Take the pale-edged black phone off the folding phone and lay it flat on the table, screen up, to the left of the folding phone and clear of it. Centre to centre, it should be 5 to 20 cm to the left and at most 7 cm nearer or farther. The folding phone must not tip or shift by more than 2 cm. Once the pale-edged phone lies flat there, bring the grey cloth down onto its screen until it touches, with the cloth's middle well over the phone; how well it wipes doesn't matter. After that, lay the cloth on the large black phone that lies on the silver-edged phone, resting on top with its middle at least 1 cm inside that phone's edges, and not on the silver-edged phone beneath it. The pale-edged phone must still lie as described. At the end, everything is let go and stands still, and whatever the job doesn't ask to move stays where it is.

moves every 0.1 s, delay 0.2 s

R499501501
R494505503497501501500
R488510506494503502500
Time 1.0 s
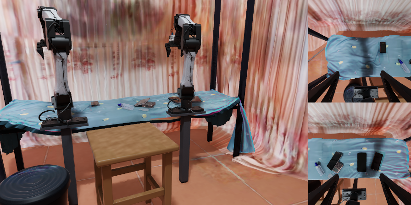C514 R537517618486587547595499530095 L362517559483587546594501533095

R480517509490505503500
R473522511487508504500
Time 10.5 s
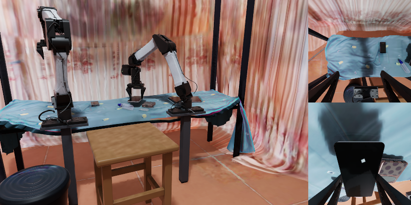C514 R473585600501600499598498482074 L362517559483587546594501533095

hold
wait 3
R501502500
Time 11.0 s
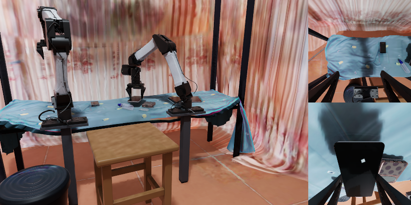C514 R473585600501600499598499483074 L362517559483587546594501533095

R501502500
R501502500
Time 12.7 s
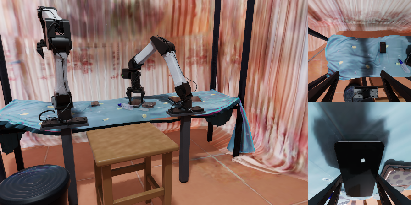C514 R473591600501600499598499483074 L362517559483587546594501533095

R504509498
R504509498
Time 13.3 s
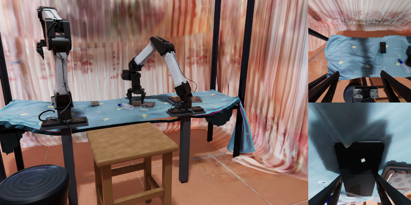C514 R474593600501600499598498483074 L362517559483587546594501533095

hold
hold
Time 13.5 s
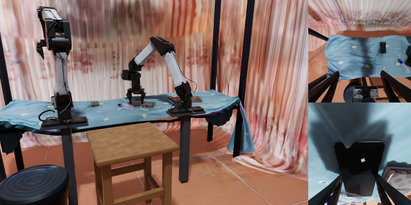C514 R473593600501600499598499483074 L362517559483587546594501533095

R501501499500500500514
R501501499500500500510
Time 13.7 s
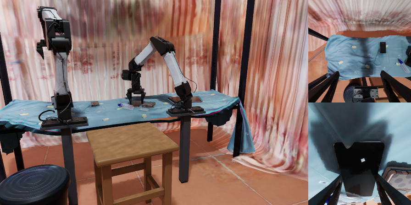C514 R473593600501600499598499483074 L362517559483587546594501533095

R501500500500500500508
hold
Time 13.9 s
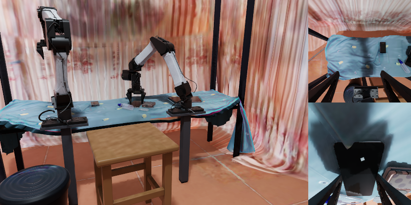C514 R474593600501600499598499483080 L362517559483587546594501533095

hold
hold
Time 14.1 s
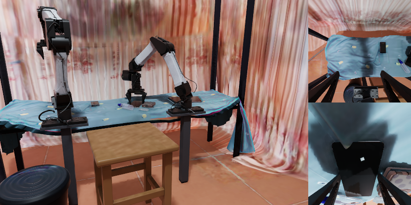C514 R474594599501600499598498483084 L362517559483587546594501533095

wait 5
R499488500
R499477500
R501462496500494500500
R502450492501487501500
R504451486501481502500
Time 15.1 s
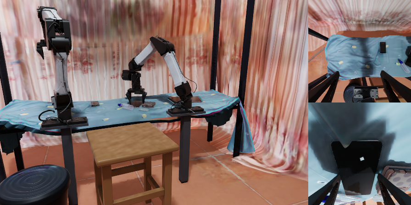C514 R474592599503600498599497483084 L362517559483587546594501533095

R506459482501478501500
R508473479500476500500
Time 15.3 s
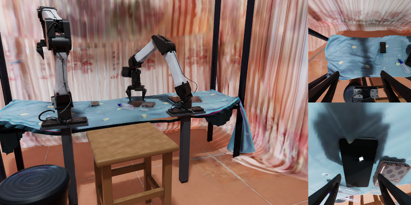C514 R474586599502600499599498489084 L362517559483587546594501533095

R509483479500474499500
R511488477500473499494
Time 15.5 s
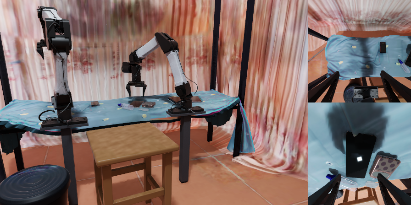C514 R474580596500600500600500499084 L362517559483587546594501533095

R513490475500473499494
R512492475500473500495
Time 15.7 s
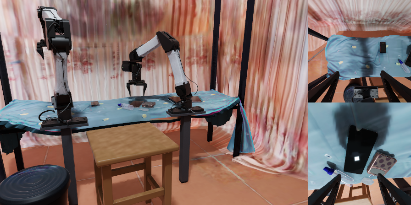C514 R475578593501600499599499512083 L362517559483587546594501533095

R511493475500473501500
R510494476500472501500
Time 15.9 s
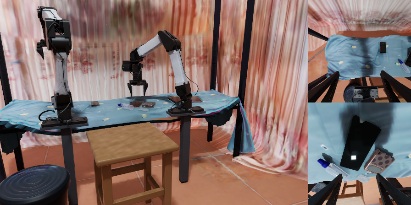C514 R477577589502600499597499525078 L362517559483587546594501533095

R509494476501472501500
R507495477501472502495
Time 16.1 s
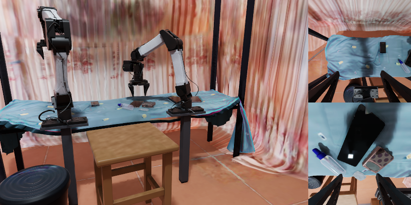C514 R480577585502600499593498537077 L362517559483587546594501533095

R507495478501473502495
R507495479501473502495
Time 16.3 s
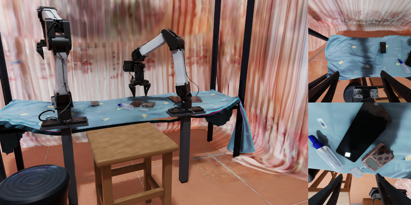C514 R481577581503600499587498550076 L362517559483587546594501533095

R506495480501473502500
R503496487501480503500
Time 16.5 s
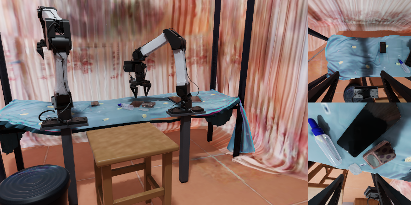C514 R483577577503600499579498561072 L362517559483587546594501533095

R503496488501482503500
R503497489501484502500
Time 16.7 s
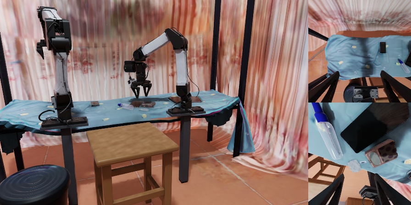C514 R484576574503600499571499571071 L362517559483587546594501533095

R503497487501484502500
R501496491501488502500
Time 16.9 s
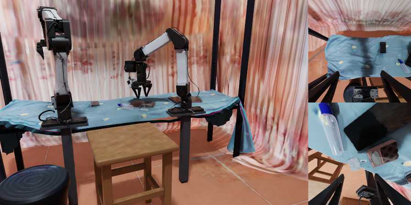C514 R485576573503600499565499576071 L362517559483587546594501533095

R501496493501490502500
R501496493501490502500
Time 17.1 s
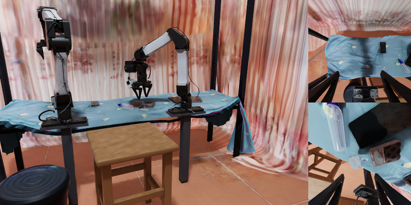C514 R486576570503600499559499581071 L362517559483587546594501533095

R502497491501489502500
R503497491501489502500
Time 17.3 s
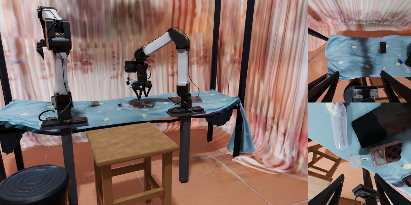C514 R486576570503600499555499584071 L362517559483587546594501533095

R503497491501489502500
R501497494501492502500
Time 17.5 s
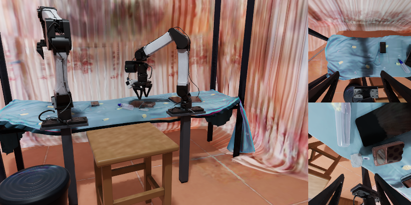C514 R486576568503600499550499586071 L362517559483587546594501533095

R500497497501495502500
R499497499501498502500
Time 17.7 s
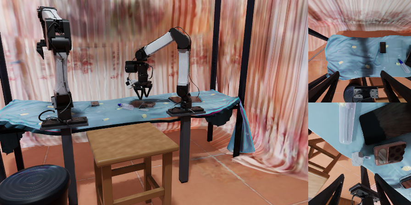C514 R487576567503600499546499589071 L362517559483587546594501533095

R499497500
R499497500
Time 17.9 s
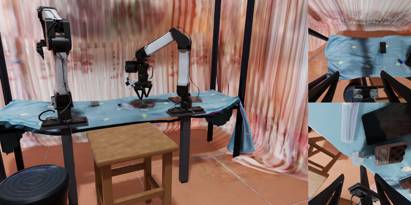C514 R487576566503600499544499590071 L362517559483587546594501533095

R499497500
R499497499
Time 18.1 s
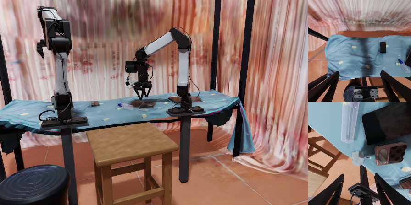C514 R487576566503600499544499590071 L362517559483587546594501533095

hold
hold
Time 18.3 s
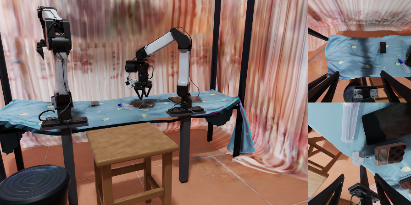C514 R487576566502600500544499590071 L362517559483587546594501533095

hold
hold
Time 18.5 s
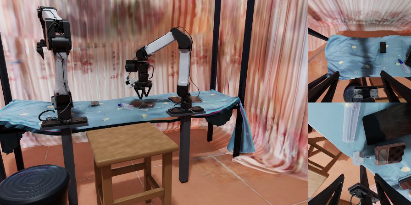C514 R487575566501600500543499590071 L362517559483587546594501533095

R499514499
R499526498
R499525498
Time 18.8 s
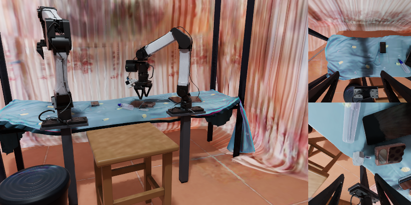C514 R487575566501600500543499590071 L362517559483587546594501533095

R496526499
R493525501
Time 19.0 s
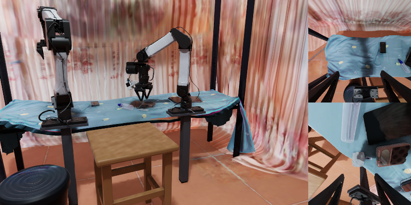C514 R488579566502600500543499590071 L362517559483587546594501533095

R495526500
R496520500
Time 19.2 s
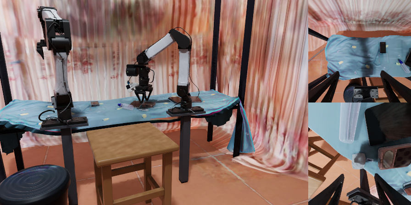C514 R488582565501600500542499591071 L362517559483587546594501533095

R495516501
R495514501
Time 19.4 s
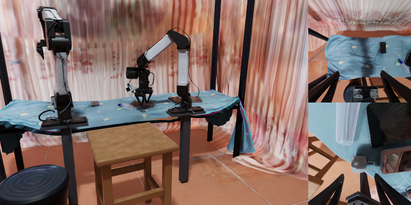C514 R488586565501600500542499591071 L362517559483587546594501533095

R497515501
R499515500
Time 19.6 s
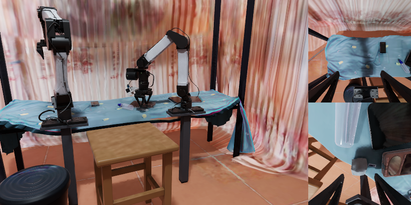C514 R487587565500600501542499591071 L362517559483587546594501533095

R500513500
R500513500
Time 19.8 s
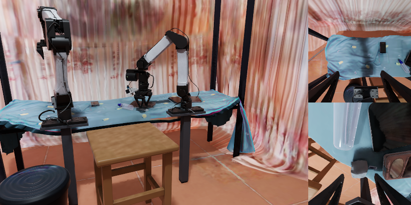C514 R487589565500600501542499591071 L362517559483587546594501533095

R500513500
R500513500
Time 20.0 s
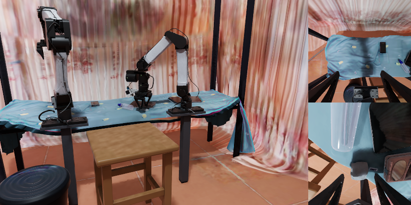C514 R487590565500600501542499591071 L362517559483587546594501533095

R500510500
R501508500
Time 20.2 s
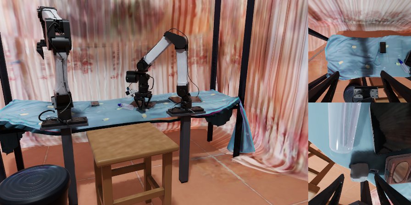C514 R487592565500600501542499591071 L362517559483587546594501533095

R501506500
R502506499499502498500
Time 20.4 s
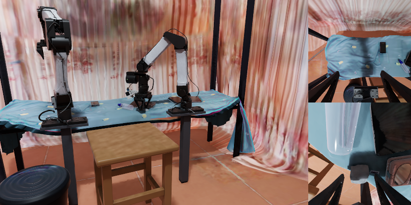C514 R486592565499600501542500591071 L362517559483587546594501533095

R502506499499502498500
R502506499499502498500
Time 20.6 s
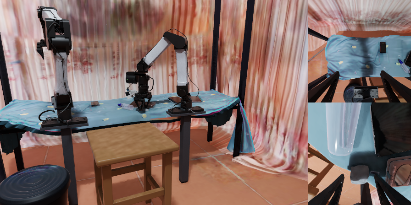C514 R486592566499600501542500591071 L362517559483587546594501533095

R502505499
R502503499
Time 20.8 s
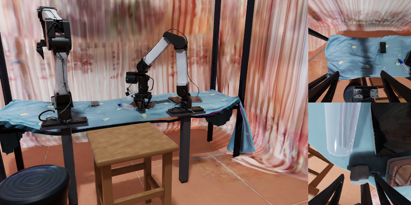C514 R486593565499600501543500590071 L362517559483587546594501533095

hold
hold
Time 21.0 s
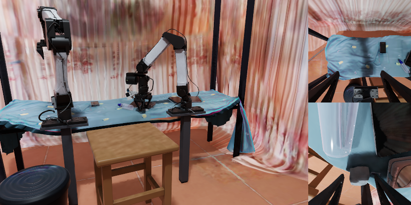C514 R487594565501600500543499590071 L362517559483587546594501533095

hold
hold
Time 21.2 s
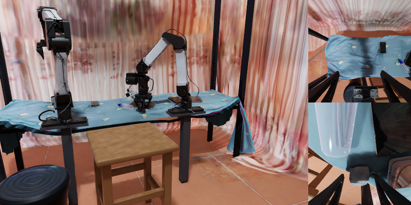C514 R487594565501600500544499590071 L362517559483587546594501533095

R500500500500500500495
R500500500500500500495
R500500500500500500492
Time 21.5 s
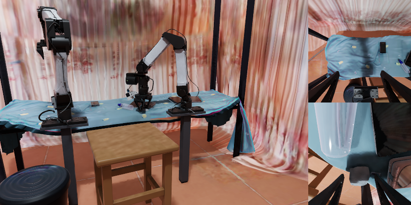C514 R487594565501600500544499590070 L362517559483587546594501533095

R500500500500500500492
R500500500500500500492
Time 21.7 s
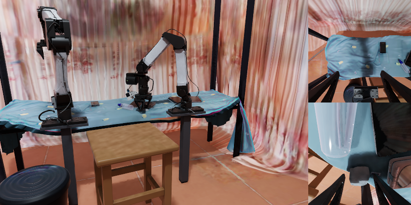C514 R487594565501600500544499590065 L362517559483587546594501533095

R500500500500500500492
R500500500500500500492
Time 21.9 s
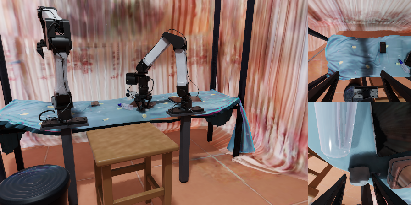C514 R487594565501600500544499590059 L362517559483587546594501533095

R500500500500500500492
R500500500500500500492
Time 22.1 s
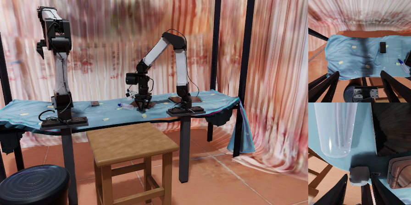C514 R487594565501600500544499590053 L362517559483587546594501533095

R500500500500500500492
R500500500500500500492
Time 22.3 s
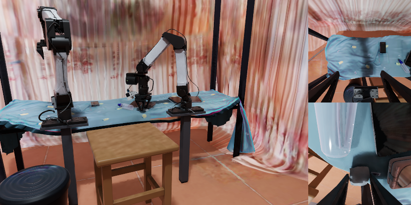C514 R487594565501600500544499590047 L362517559483587546594501533095

R500500500500500500492
R500500500500500500492
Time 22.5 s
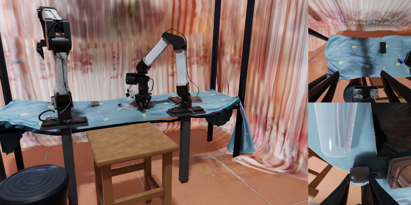C514 R487594565501600500544499590042 L362517559483587546594501533095

R500500500500500500492
R500500500500500500492
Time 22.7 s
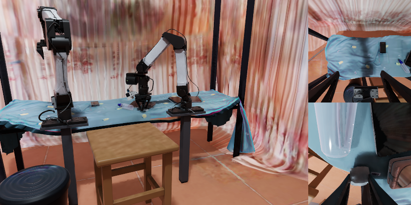C514 R487594565501600500544499590040 L362517559483587546594501533095

R500500500500500500495
R500500500500500500506
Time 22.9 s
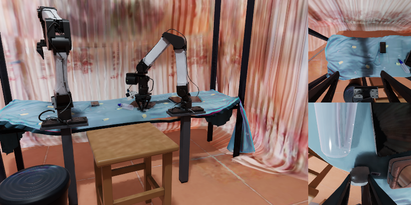C514 R487594565501600500544499590039 L362517559483587546594501533095

hold
hold
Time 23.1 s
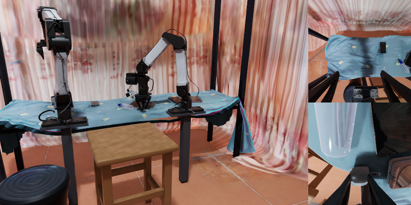C514 R487594565501600500544499590038 L362517559483587546594501533095

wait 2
R499490501
R499479501
R496465508500506500500
R492452515500511501500
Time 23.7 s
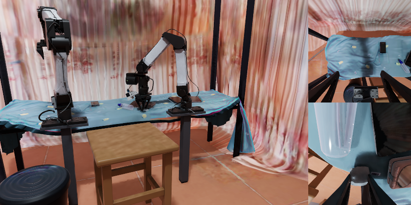C514 R487594565502600500544499590038 L362517559483587546594501533095

R489455521500517502500
R493465524499521500500
